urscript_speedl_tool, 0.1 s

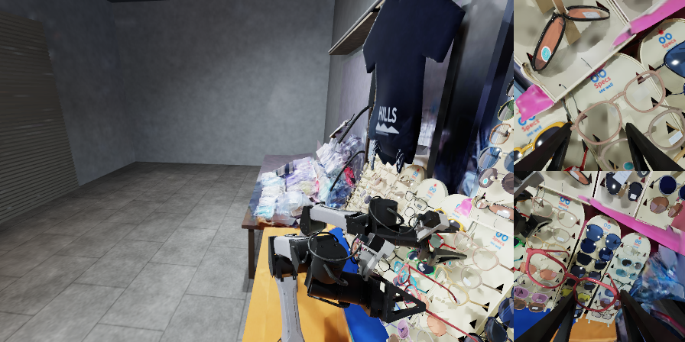R 299 387 392, 98 10 -17, -11 -44 -89, 60. L 525 375 570, 93 -8 -36, -28 50 -82, 75. Camera 860, 0 30 95, 100 0 0

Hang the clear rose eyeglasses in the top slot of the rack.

speedl(in_tool([0.000, 0.000, 0.000, 0.00, 0.00, 0.00]), a=5) # right
rq_move(104) # right
speedl(in_tool([0.001, -0.002, 0.003, -0.01, -0.01, -0.04]), a=5) # left
rq_move(36) # left
